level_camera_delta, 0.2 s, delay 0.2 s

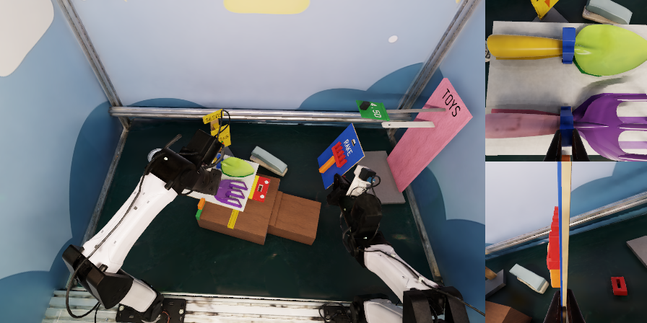R 289 778 463, -10 18 98, 93 38 2, 4. L -109 700 407, 10 90 42, 96 2 -27, 12. Camera 963, -1 83 56, 100 1 0

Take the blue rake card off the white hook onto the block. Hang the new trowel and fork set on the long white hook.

R396515441499510564496 L500491500503501497488
